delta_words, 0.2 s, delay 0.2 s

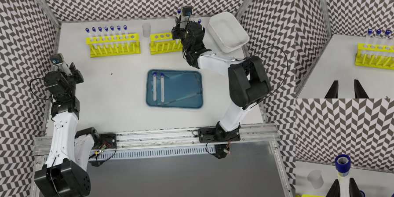R 147 615 587, -22 13 97, 97 0 23, 15. L -345 638 350, -23 34 91, 97 0 24, 25. Camera 836, 0 95 30, 100 0 0

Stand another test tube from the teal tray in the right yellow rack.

R left 1 down 67 tipnear 1 close 15 L right 0 tipaway 0
